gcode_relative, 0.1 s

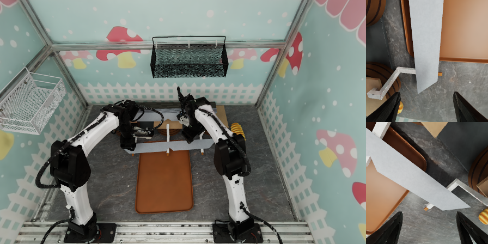R 411 -136 121, 7 -1 -100, 69 -72 6, 77. L 380 173 125, 13 0 -99, -99 -5 -13, 78. Camera -119 -75 894, 63 0 -78, 0 -100 0

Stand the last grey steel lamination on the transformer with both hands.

T1 G91 G1 X0.3 Y-0.1 Z-0.1 A-0.6 B0.2 C7.6 S77.8
T2 G91 G1 X3.9 Y-7.2 Z0.7 A0.2 B0.1 C0.4 S77.5
